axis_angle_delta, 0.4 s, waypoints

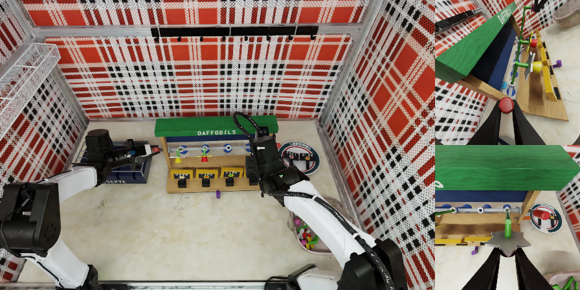R 356 -201 217, 77 0 -64, 2 -100 3, 24. L 418 149 193, 46 -85 -26, -76 -24 -60, 19. Camera -130 -72 877, 64 1 -77, 0 -100 -1

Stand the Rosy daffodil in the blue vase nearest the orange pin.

right position: 0.8 0.0 -1.6; rotation: -0.08 -0.83 0.56 1.0; gripper: 0.0
left rotation: 0.17 -0.70 -0.69 0.1; gripper: 0.0
